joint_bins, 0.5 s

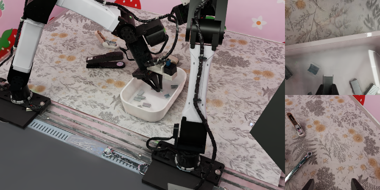R joints 16 121 101 -31 -40 -35, 485 -58 176, 29 76 -59, 92 -39 -5, 48. L joints -58 117 82 -32 16 42, 210 -115 65, -3 -48 -88, -97 21 -8, 11. Camera -535 -444 795, 65 34 -69, 45 -89 -2

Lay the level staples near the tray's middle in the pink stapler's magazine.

133 140 139 128 123 125 126 144 98 117 104 102 130 24
